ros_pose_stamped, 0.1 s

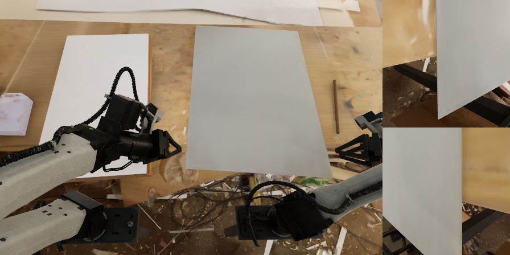R 176 -446 35, 20 71 -68, -6 -68 -73, 44. L 179 43 60, 16 -67 -73, -5 -74 67, 45. Camera -41 4 618, 46 -3 -89, -2 -100 2
right_pose: {position: {x: 0.1764, y: -0.4459, z: 0.0352}, orientation: {x: -0.914, y: 0.068, z: -0.080, w: 0.393}}
right_gripper: {position: 0.0441}
left_pose: {position: {x: 0.1792, y: 0.0430, z: 0.0599}, orientation: {x: 0.929, y: 0.004, z: 0.083, w: 0.360}}
left_gripper: {position: 0.0449}

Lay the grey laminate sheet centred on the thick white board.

right_pose: {position: {x: 0.1808, y: -0.4290, z: 0.0146}, orientation: {x: -0.916, y: 0.066, z: -0.083, w: 0.387}}
right_gripper: {position: 0.0435}
left_pose: {position: {x: 0.1831, y: 0.0291, z: 0.0386}, orientation: {x: 0.932, y: 0.009, z: 0.080, w: 0.355}}
left_gripper: {position: 0.0442}
